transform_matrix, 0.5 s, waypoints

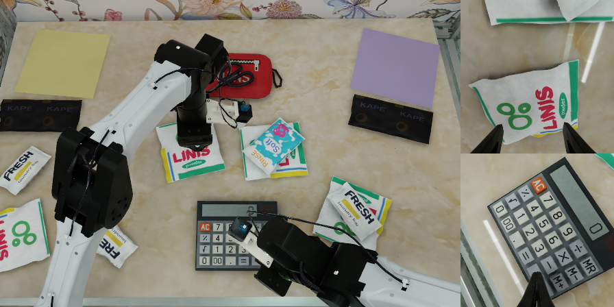R 156 -46 58, 28 46 -84, 86 -51 1, 0. L 412 79 65, -2 -1 -100, -100 -9 2, 60. Camera -8 1 864, 42 1 -91, 0 -100 -1
right matrix: 0.429 0.859 0.280 0.156 0.725 -0.512 0.461 -0.046 0.539 0.006 -0.842 0.058; gripper: 0.000
left matrix: 0.087 -0.996 -0.018 0.412 -0.996 -0.087 -0.006 0.079 0.005 0.018 -1.000 0.065; gripper: 0.060

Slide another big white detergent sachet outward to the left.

right matrix: 0.429 0.858 0.282 0.156 0.721 -0.514 0.465 -0.046 0.544 0.004 -0.839 0.059
left matrix: 0.087 -0.996 -0.019 0.412 -0.996 -0.087 0.003 0.083 -0.004 0.018 -1.000 0.032
